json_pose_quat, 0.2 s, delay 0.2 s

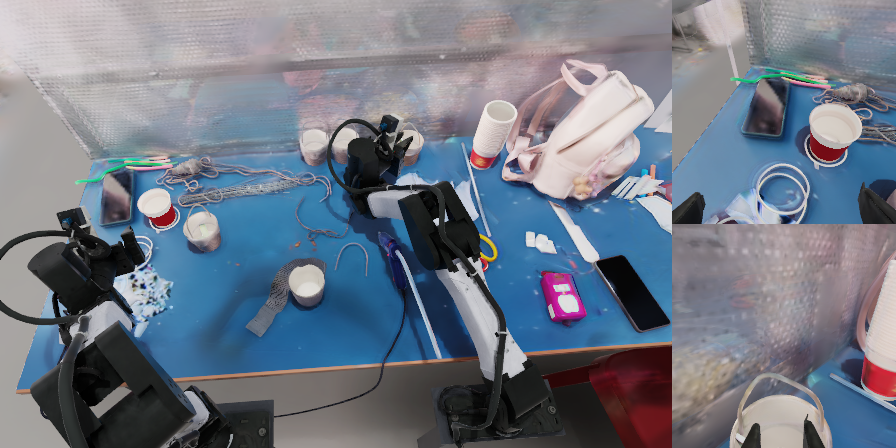R 614 -169 94, 68 -73 -1, -73 -68 3, 22. L 339 461 153, 90 25 -37, 27 -96 1, 88. Camera -95 36 828, 54 -2 -84, -7 -100 -1
{"right": {"position": [0.614, -0.169, 0.094], "rotation": [0.291, 0.656, -0.274, 0.641], "gripper": 0.022}, "left": {"position": [0.339, 0.461, 0.153], "rotation": [0.073, -0.819, -0.114, -0.557], "gripper": 0.088}}

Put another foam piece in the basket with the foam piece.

{"right": {"position": [0.581, -0.139, 0.120], "rotation": [0.300, 0.662, -0.263, 0.635], "gripper": 0.021}, "left": {"rotation": [0.073, -0.820, -0.114, -0.557], "gripper": 0.087}}
